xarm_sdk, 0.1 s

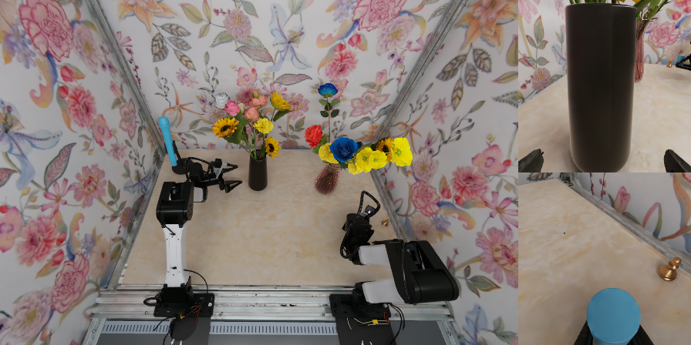R 304 -386 52, 70 -57 -42, -62 -79 4, 29. L 501 150 112, 26 -97 -1, -97 -26 1, 92. Camera -117 55 881, 63 -1 -77, 0 -100 1
right.set_servo_cartesian([303.9, -386.4, 52.4, 174.3, -65.1, -32.8])
right.set_gripper_position(260)
left.set_servo_cartesian([500.9, 149.6, 111.7, 111.0, -89.2, -6.0])
left.set_gripper_position(841)

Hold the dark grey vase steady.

right.set_servo_cartesian([300.8, -404.8, 59.1, 177.9, -67.8, -42.5])
right.set_gripper_position(202)
left.set_gripper_position(844)
